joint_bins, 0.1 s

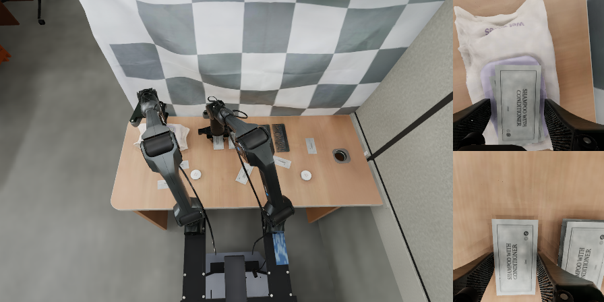R joints 31 128 -93 1 63 27, 362 64 17, -2 0 -100, 7 -100 0, 46. L joints 19 112 -89 3 69 -57, 367 311 91, 3 5 -100, 97 -23 1, 60. Camera -174 29 940, 46 0 -89, -1 -100 0

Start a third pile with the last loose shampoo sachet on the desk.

128 128 128 128 128 128 90 128 128 129 127 127 129 156
